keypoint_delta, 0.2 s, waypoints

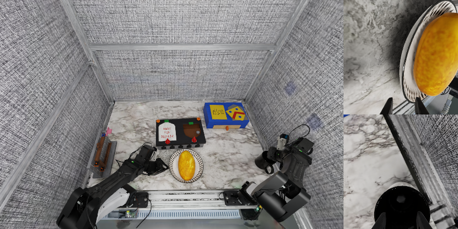R 565 757 330, 21 86 47, 91 0 -41, 37. L -37 821 275, 68 72 14, 71 -69 13, 27. Camera 889, 0 77 63, 100 0 0

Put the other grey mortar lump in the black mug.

R474482538475502495476520478 L500500500503497500497503499
